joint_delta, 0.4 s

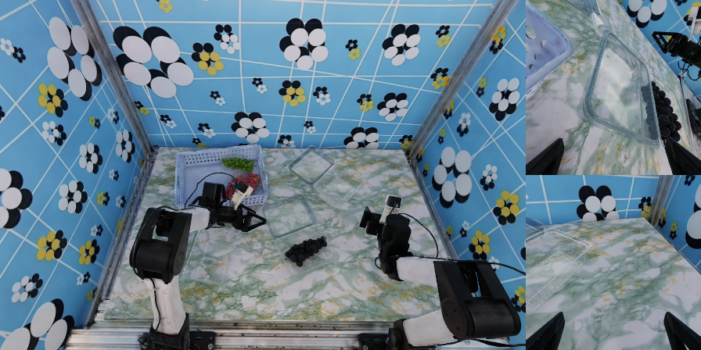R joints 3 87 22 42 14 5, 384 -331 88, 90 -22 -38, -23 -97 3, 95. L joints -10 111 57 2 60 5, 374 92 68, 15 -90 -40, -67 -39 63, 90. Camera -95 73 900, 62 0 -79, 1 -100 1

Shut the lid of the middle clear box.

L501503489509521494501
